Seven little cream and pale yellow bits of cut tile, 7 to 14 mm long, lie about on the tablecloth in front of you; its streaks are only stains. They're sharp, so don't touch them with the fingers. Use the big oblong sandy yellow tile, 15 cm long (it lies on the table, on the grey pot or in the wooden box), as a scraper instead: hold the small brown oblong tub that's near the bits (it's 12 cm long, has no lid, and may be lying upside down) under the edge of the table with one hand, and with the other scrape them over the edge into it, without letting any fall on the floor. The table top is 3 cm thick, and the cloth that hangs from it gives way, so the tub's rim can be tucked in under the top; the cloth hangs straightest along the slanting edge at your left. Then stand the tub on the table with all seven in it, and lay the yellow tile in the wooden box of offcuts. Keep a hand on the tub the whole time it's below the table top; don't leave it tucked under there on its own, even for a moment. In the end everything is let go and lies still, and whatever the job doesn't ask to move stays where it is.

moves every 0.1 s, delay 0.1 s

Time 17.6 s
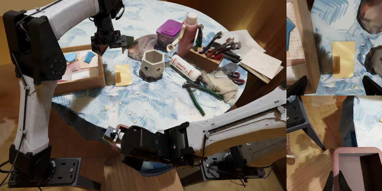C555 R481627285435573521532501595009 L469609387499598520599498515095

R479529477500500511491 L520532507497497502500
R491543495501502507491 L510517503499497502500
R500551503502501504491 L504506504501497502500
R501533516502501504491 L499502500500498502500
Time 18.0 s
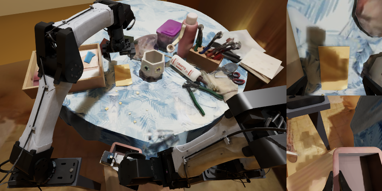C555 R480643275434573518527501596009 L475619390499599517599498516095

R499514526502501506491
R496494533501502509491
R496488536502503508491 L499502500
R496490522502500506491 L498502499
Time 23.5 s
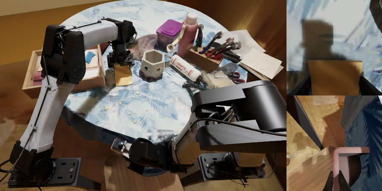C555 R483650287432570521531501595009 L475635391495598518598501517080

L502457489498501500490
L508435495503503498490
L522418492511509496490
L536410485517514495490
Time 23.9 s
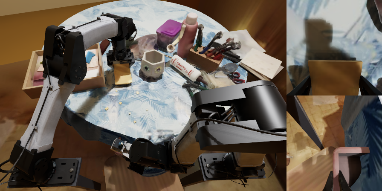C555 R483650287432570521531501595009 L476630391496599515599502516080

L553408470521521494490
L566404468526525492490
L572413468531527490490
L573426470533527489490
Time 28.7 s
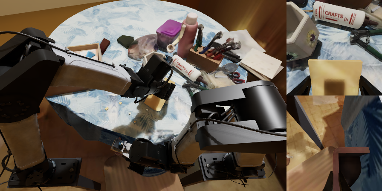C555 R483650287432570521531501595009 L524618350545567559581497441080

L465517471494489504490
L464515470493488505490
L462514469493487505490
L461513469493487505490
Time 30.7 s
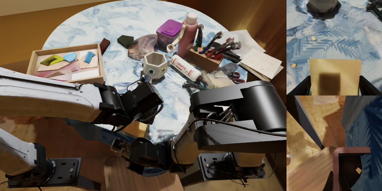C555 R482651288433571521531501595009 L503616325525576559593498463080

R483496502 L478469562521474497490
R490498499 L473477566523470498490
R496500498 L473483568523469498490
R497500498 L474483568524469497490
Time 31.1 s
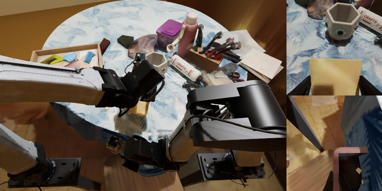C555 R479650289432570522532501595009 L499607343513565575599499483080

R496499498 L477481563523472496490
R496499498 L478482557521475495490
R495498498 L480486549517479496490
R496498499 L480489543515482497490
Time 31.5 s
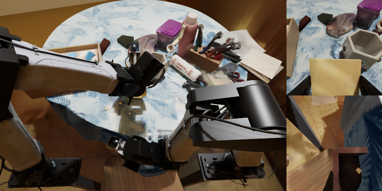C555 R479650289433571522531500595009 L494606361495551586600500506080

R497498499 L481493537512485498490
L482496533510486499490
L486496522508490500490
L489495513506493500490
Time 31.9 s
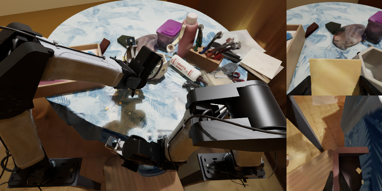C555 R478650289433571522531500595009 L491606372485545588598497518080

L491494506505495501490
L492494504504495501490
L491495504504495501490
L492495504504495501490
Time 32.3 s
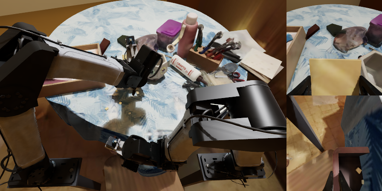C555 R478650289432571521530500595009 L490606374483543589598496520080

L493496503503496500490
L494498502502497500490
L497500502
L499501500
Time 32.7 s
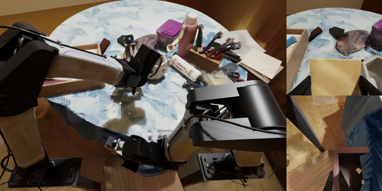C555 R478650289432571521530500595009 L488604375480540589597496523080

hold
hold
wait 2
L501503500503500499490
L503506500506500498490
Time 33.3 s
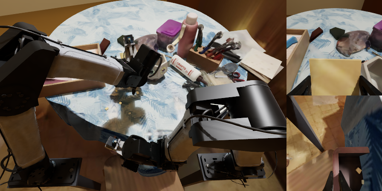C555 R478650289432571521530500595009 L488605375480540590597496524080

L501516497506500500490
L499527493504500503490
L497531491500500504490
L497530490498501504490
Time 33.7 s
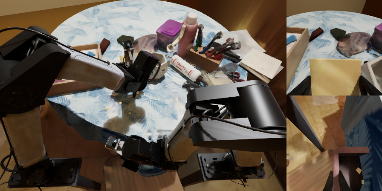C555 R478650289432571521530500595009 L487610375478536591597494525080

L501521486496501502490
L504514482495502500490
L510515476492505500490
L515516470489509500490
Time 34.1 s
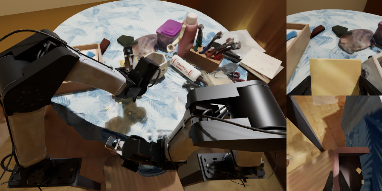C555 R478650289432571521530500595009 L487613374477535591596494527080

L517518466486515500490
L516519465485519501490
L514519465485521501490
L515518466485522502490
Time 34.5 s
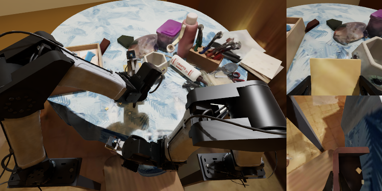C555 R478650289432571521530500595009 L492615367486541590598494518080

L516518464485524503490
L516517463485525503490
L512517462485524504490
L509518461485522504490
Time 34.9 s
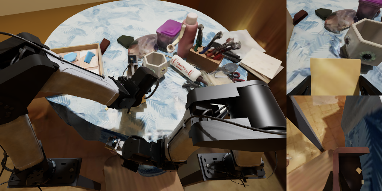C555 R478650289432571521530500595009 L495618359502550586600496501080

L505518458485519505490
L501518454484516505490
L497518451483513505490
L493518450483510505490
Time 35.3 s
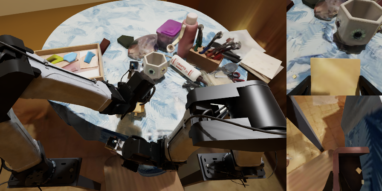C555 R478650289432571521530500595009 L496621349512559580599498486080

L491516451483507504490
L490515452484506504490
L490514457486505503490
L489513461487504503490
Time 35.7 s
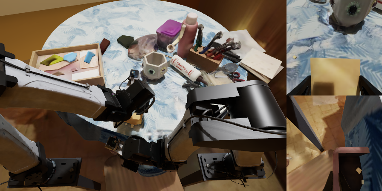C555 R478650289432571521530500595009 L495624337515569571598499480080

L488512466489502503490
L489509469490501502490
L487508469491502503490
L486508468492503504490
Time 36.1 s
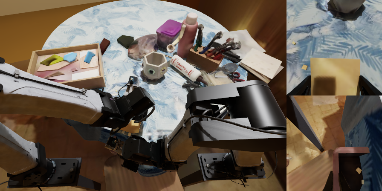C555 R478650289432571521530500595009 L493626329515574566598499479080

L488498478494504505490
L491488488495504504490
R492501502 L499471504497504501490
R485503505499500498491 L509456514499506498490
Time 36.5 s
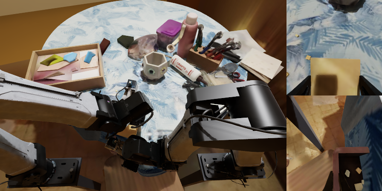C555 R478650289432571521530500595009 L491625325514576563597502477080

R476503507 L506461533498506498490
R476508510499499497491 L496474544497506500490
R480514510500499495491 L485495550494505503490
R482517509500499494491 L484507550492506505490
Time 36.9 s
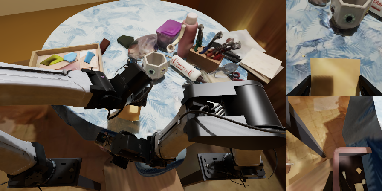C555 R468646292430568521531502595009 L492612340516574566598497479080

R480515508500498494491 L488512550491507505490
R478513509500498495491 L491509552492507502490
R478513510500499495491 L492504553494504500490
R478514510500499495491 L492502552496502499490
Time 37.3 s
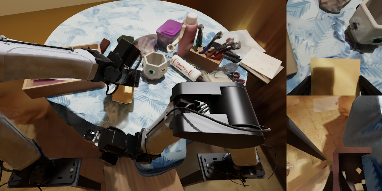C555 R457646295430568522531502595009 L484615363510578561599501483080

R479513508500499495491 L494502544497499499490
R480512508500499496491 L493503538498496499490
R490513505500499496491 L494504530499493499490
R499514503500498496491 L493504526500490499490
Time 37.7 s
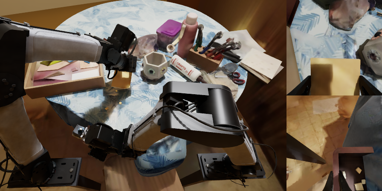C555 R449646298430568522532502595009 L481615378506578563599500490080

R505514501500498496491 L493504523500489499490
R505514501500499496491 L492503522501489499490
R505513501500499496491 L494502514500493499490
R505513501500499496491 L495501505499496499490
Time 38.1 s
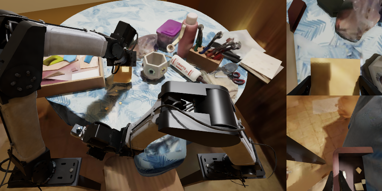C555 R448647298430568522531502595009 L479617387500576565600500501080

R504511501500499497491 L498500500
R502507501
R500502500
hold
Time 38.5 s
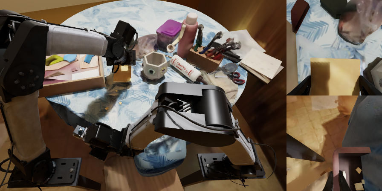C555 R450650299433571521531501595009 L478617387499576565600499502080

hold
hold
hold
hold
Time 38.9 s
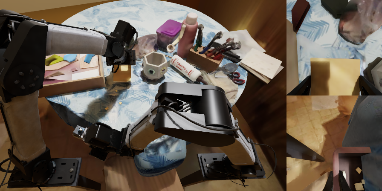C555 R449650299432571521531501595009 L478617387499577564600500503080

hold
hold
hold
L503508502502500499490
L503515504503500499490
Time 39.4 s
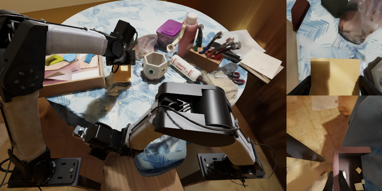C555 R449650299432571521531501595009 L478617387499577564600499502080

L502525503503500499490
L500533499
L498532496501499501490
L499527497
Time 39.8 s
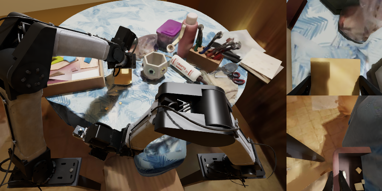C555 R449650299432571521531501595009 L478624388499577564600499502080

L502515493502501500490
L504507488503502500490
L507506479502508500490
L510506470501513501490
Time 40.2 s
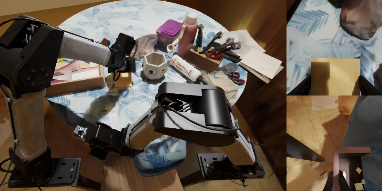C555 R449650299432571521531501595009 L478628387499576565600498503080

L514507464499518502490
L518505464499521501490
L519501467500523501490
L518498467500523500490
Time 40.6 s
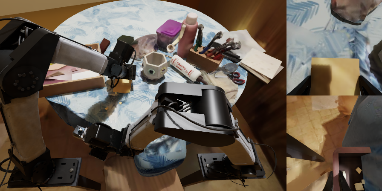C555 R449650299432571521531501595009 L480630378507576564599499489080

L518497467501524500490
L517496467502524500490
L516494468502525499490
L515494468502525499490
